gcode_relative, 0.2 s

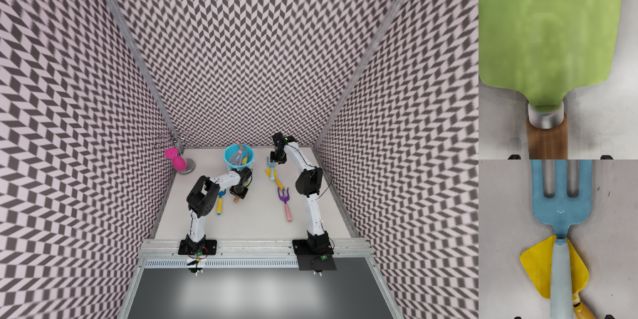R 491 -169 117, 18 5 -98, -10 -99 -6, 50. L 289 84 22, 0 0 -100, -46 -89 0, 50. Camera -113 67 888, 64 1 -77, 0 -100 -2

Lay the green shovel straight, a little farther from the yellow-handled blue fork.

T1 G91 G1 X0.0 Y0.0 Z0.0 A0.0 B0.0 C0.0 S50.2
T2 G91 G1 X-1.3 Y0.8 Z-4.2 A0.4 B0.4 C-0.3 S50.4
